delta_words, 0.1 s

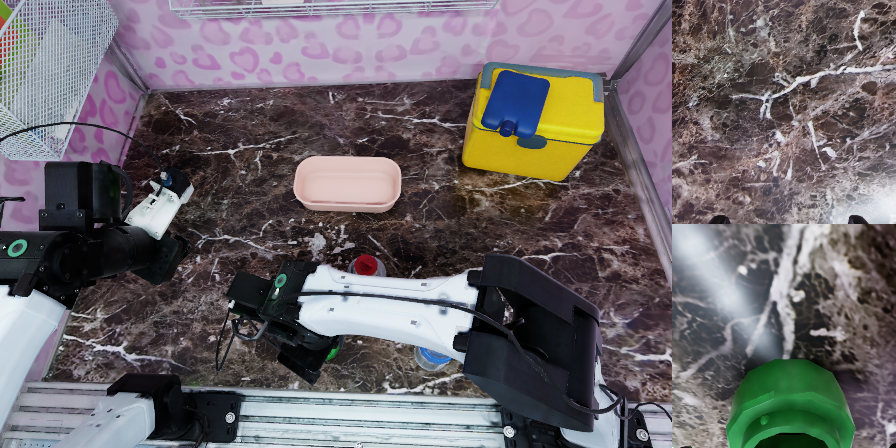R -73 662 124, 3 100 -2, 54 0 84, 82. L -301 525 253, 1 87 48, 87 23 -44, 51. Camera 699, -7 88 46, 100 8 0

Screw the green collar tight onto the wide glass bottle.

R left 3 down 12 away 2 ccw 1 tipleft 1 close 1 L right 0 tipaway 0 open 1
